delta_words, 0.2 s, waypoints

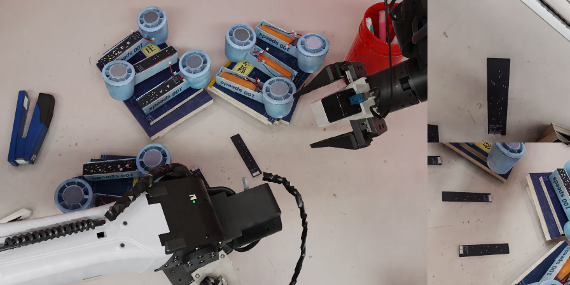R 147 516 294, -76 65 -2, -33 -37 86, 73. L -19 630 122, 0 100 9, -79 5 -61, 36. Camera 711, 1 90 44, 100 -1 0

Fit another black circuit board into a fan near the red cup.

R tipaway 0 open 1 L right 4 down 43 tipnear 2 cw 1 tipleft 1 open 1
